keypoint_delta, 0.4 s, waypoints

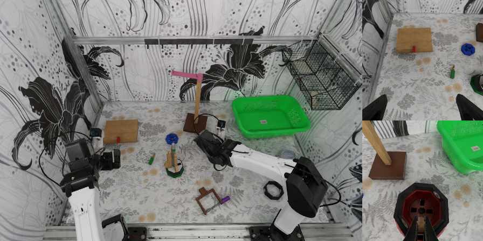R 159 763 493, 20 64 74, 97 1 -26, 10. L -292 678 387, 0 67 74, 100 0 0, 91. Camera 919, 0 78 63, 100 0 0

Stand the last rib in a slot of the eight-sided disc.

R541498496431500493413500515 L500500500495500500504500500
